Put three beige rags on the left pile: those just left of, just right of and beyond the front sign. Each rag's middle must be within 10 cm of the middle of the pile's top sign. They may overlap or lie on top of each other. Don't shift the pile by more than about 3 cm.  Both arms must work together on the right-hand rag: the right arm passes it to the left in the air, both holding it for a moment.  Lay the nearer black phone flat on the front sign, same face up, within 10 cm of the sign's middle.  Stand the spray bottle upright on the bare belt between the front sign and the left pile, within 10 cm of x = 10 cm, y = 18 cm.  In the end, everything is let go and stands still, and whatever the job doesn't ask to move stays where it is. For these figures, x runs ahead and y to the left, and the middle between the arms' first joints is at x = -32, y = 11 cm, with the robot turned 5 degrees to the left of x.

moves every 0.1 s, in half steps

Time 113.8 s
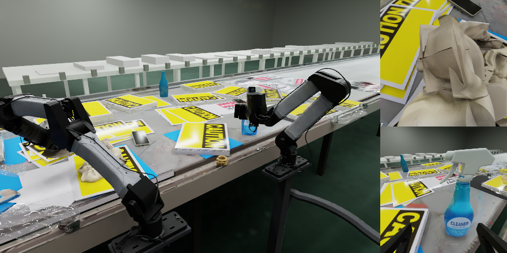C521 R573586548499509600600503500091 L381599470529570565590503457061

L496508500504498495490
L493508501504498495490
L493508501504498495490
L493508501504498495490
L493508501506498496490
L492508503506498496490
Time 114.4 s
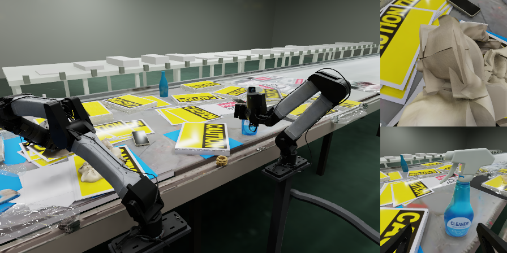C521 R573586548499509600600503500091 L382599470529570566590502457061

L492508503506498496490
L492510503
L491510500
L491510500
L491510500
L493512501
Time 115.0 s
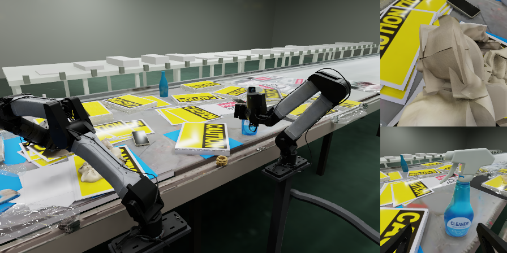C521 R573586548499509600600503500091 L382599470530569566590502457061

L493512501
L493512501
L495512502
L495512502
L495514502
L525510498505492485490
L554506496510486474490
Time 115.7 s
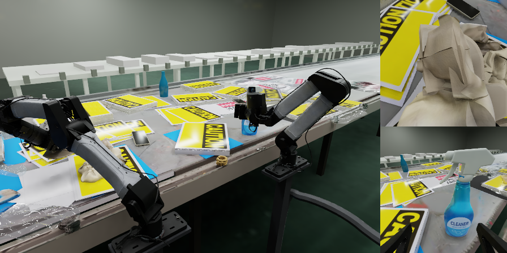C521 R573586548499509600600503500091 L382600470530568567591501458061

L553496496509486476490
L545458508518482484490
L544444514524480487490
L565462508521480479490
L563476511519480478490
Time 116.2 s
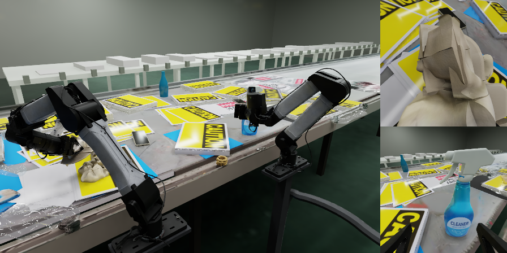C521 R573586548499509600600503500091 L399603466538557573593480468061

L536482517517486488490
L528490520515490491490
L521494521513490495490
L519494515512492497490
L516496514509494500490
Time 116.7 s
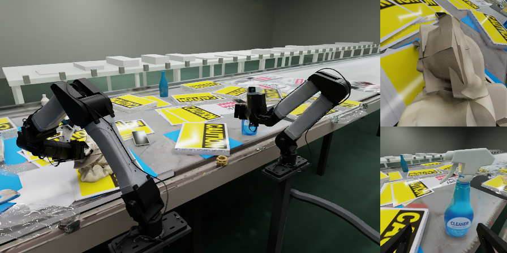C521 R573586548499509600600503500091 L406606467538551577592472473061

L508494517510496502490
L509498515509498504490
L508496512507498503490
L506494511507498503490
L504494511506500505490
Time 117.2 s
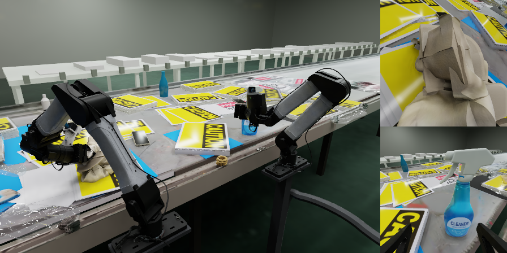C521 R573586548499509600600503500091 L408609467537549579592472474061

L504496511505500504490
L504500511505500504490
L505502509
L506500507
L504498506
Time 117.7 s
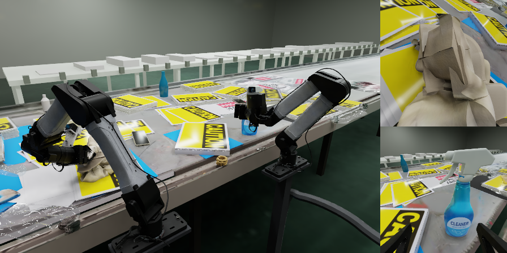C521 R573586548499509600600503500091 L407610468536548580593474473061

L506498507
L506498505
L506498505
L506498505
L506496505
L506498505
L506498505
L506498505
L506498505
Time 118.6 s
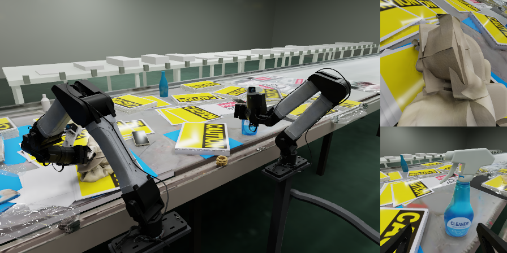C521 R573586548499509600600503500091 L407610468536548580593475473061

L506498505
L505496504
L505496503
L502496501
hold
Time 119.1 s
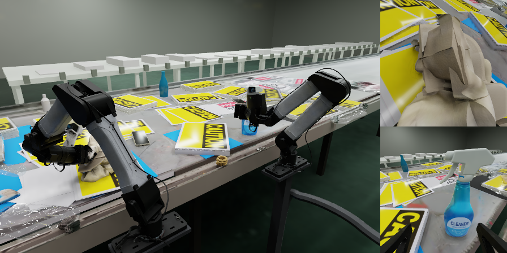C521 R573586548499509600600503500091 L408610469536548580593475473061

hold
hold
hold
hold
hold
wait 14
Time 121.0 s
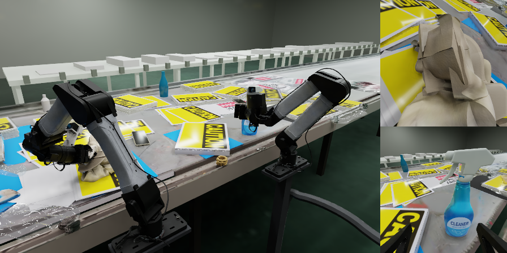C521 R573586548499509600600503500091 L408610469536548580593475473060

hold
hold
L500500500500500500460
L500500500500500500460
L500500500500500500460
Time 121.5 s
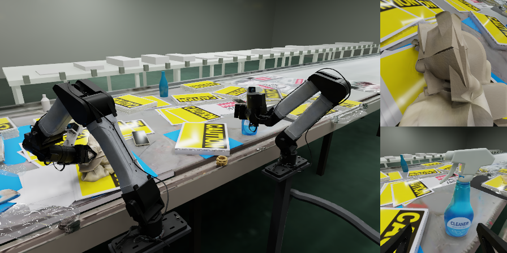C521 R573586548499509600600503500091 L408610469536548580593475473058

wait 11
L502506501502500496490
L505510503501500494490
L506512501502500492490
L508518502501500487490
L513524501502500486490
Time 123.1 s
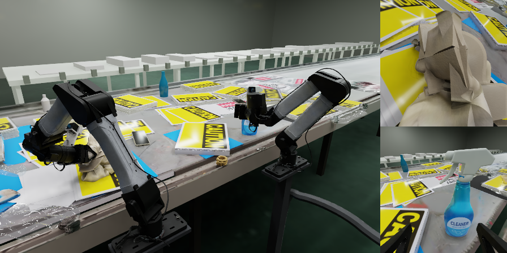C521 R573586548499509600600503500091 L408610469536548580593475474058

L513524501503500484490
L513524501502500486490
L510524502501502487490
L510524502501502487531
L510524502501502487531
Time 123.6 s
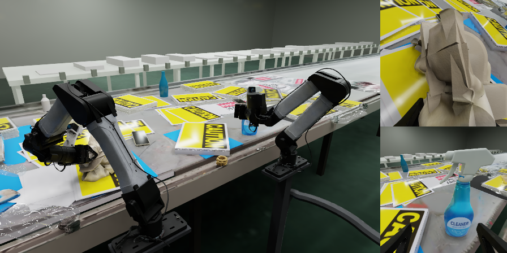C521 R573586548499509600600503500091 L408610469536548580593473474074

L508522502503502488526
L507520503503502488500
L507520503502502490500
L507520503502502490500
L507518503502502490500
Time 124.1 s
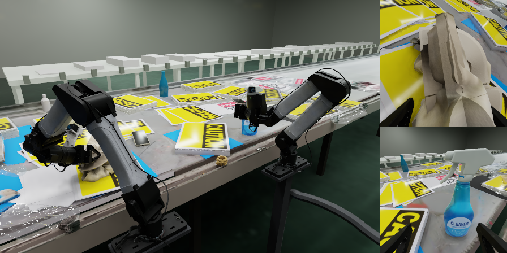C521 R573586548499509600600503500091 L408610469537548580593473474087

L507520503502502490500
L507520503502502490500
L507520503502502490500
L507518503502502490500
L507518503502502490500
